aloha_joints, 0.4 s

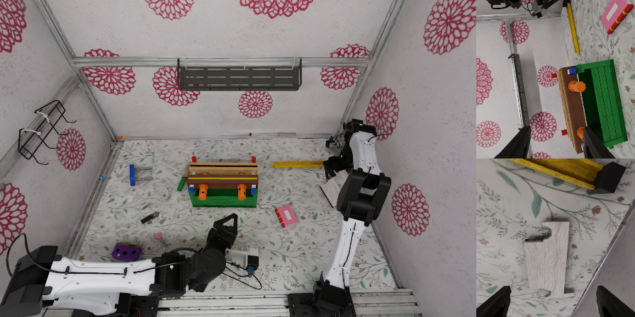R joints -18 134 127 -79 1 -35, 444 -454 103, 6 -4 -100, 28 -96 5, 88. L joints -82 76 45 5 -52 74, 177 -33 232, 86 -44 -26, -18 21 -96, 56. Camera -117 -51 881, 64 0 -77, -1 -100 -1
[-1.437, 1.321, 0.785, 0.079, -0.912, 1.289, 0.61, -0.323, 2.344, 2.214, -1.385, 0.024, -0.606, 0.96]

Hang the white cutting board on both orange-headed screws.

[-1.467, 1.364, 0.885, -0.015, -0.930, 1.508, 0.61, -0.321, 2.385, 2.203, -1.398, 0.006, -0.595, 0.96]
